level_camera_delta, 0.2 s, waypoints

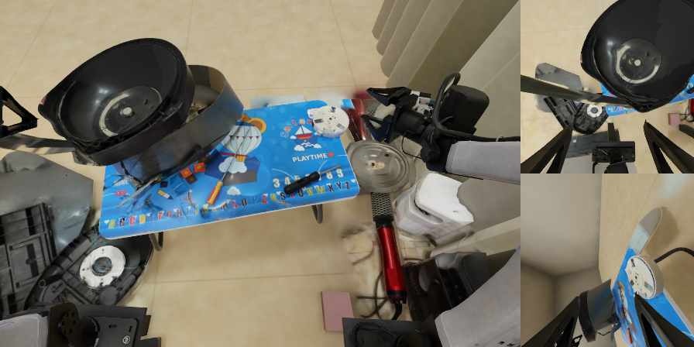R 261 473 436, -59 27 76, 11 96 -25, 69. L -372 283 233, 3 88 47, 100 -1 -3, 92. Camera 587, 0 88 47, 100 0 0

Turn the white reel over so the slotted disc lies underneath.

R501518486506480515501 L500500500500500500500
